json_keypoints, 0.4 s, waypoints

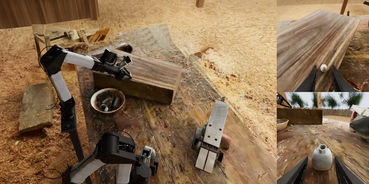R 388 -152 33, 60 79 -14, 80 -60 0, 66. L 400 344 153, 81 4 -58, 1 -100 -5, 38. Camera 169 -728 1002, 19 72 -67, 96 -26 0
{"right": {"points": [315.8, -246.6, 50.1, 353.1, -125.8, 33.3, 422.0, -178.0, 33.1]}, "left": {"points": [302.4, 339.5, 222.2, 400.5, 315.5, 151.3, 399.8, 373.1, 154.2]}}

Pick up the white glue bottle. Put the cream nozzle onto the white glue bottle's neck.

{"right": {"points": [316.4, -247.2, 49.5, 354.8, -126.8, 32.9, 423.0, -179.3, 32.6]}, "left": {"points": [305.0, 339.7, 226.7, 404.2, 317.6, 156.7, 402.8, 375.0, 160.2]}}
